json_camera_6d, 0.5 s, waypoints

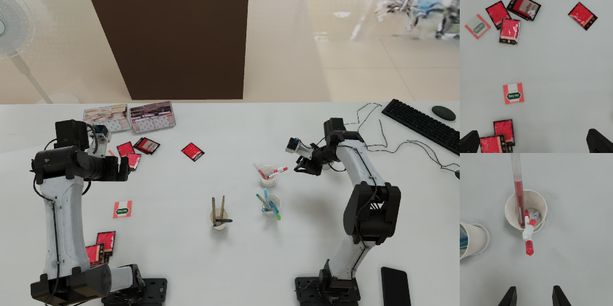R 251 47 981, -48 32 81, 37 -77 52, 32. L -344 51 778, 1 13 99, 100 0 -1, 95. Camera 976, 0 -57 -82
{"right": {"position": [0.251, 0.047, 0.981], "rotation": [-0.795, -0.554, -0.249, 0.370, -0.767, 0.524], "gripper": 0.032}, "left": {"position": [-0.344, 0.051, 0.778], "rotation": [0.003, -0.992, 0.127, 1.000, 0.001, -0.014], "gripper": 0.095}}

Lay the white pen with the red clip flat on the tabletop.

{"right": {"position": [0.233, 0.046, 0.993], "rotation": [-0.810, -0.480, -0.337, 0.242, -0.797, 0.553], "gripper": 0.032}, "left": {"position": [-0.344, 0.051, 0.778], "rotation": [0.003, -0.992, 0.127, 1.000, 0.001, -0.014], "gripper": 0.095}}
